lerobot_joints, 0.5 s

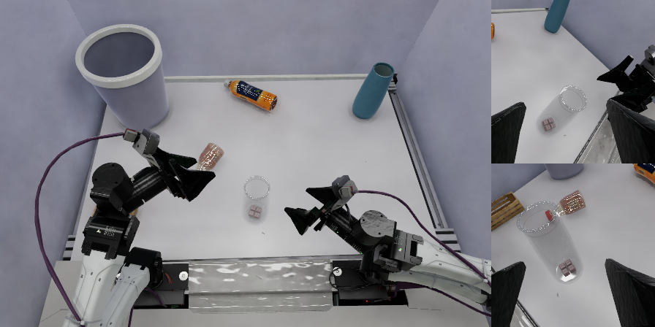R joints 70 17 14 2 25 13, 149 -97 205, 72 69 -4, 67 -71 -21, 86. L joints -12 29 39 -11 39 -27, 186 145 322, 63 -78 -2, -68 -56 47, 86. Camera -171 49 956, 50 -1 -87, -2 -100 0
{"right_j1.pos": 69.6, "right_j2.pos": 16.9, "right_j3.pos": 13.7, "right_j4.pos": 1.8, "right_j5.pos": 25.4, "right_j6.pos": 13.1, "right_grip.pos": 100, "left_j1.pos": -12.3, "left_j2.pos": 29.4, "left_j3.pos": 38.8, "left_j4.pos": -11.2, "left_j5.pos": 39.0, "left_j6.pos": -26.9, "left_grip.pos": 100}

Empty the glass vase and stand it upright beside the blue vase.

{"right_j1.pos": 89.9, "right_j2.pos": 47.6, "right_j3.pos": 3.0, "right_j4.pos": 46.2, "right_j5.pos": 47.1, "right_j6.pos": -0.4, "right_grip.pos": 100, "left_j1.pos": -12.3, "left_j2.pos": 29.4, "left_j3.pos": 38.8, "left_j4.pos": -11.2, "left_j5.pos": 39.0, "left_j6.pos": -26.9, "left_grip.pos": 100}
